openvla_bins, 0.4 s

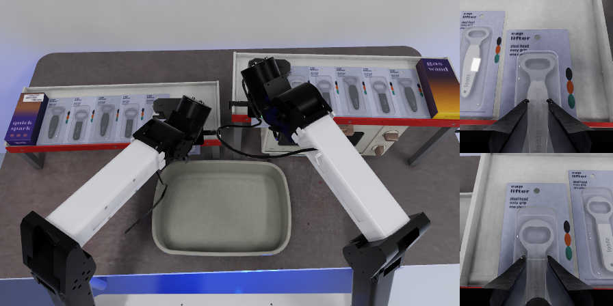R 84 -118 742, 1 -24 97, 100 2 -1, 18. L -112 -59 819, -6 -20 98, 100 -4 6, 18. Camera 873, 0 -48 -88

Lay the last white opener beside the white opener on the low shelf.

131 108 141 129 126 130 0 120 106 148 128 128 128 0
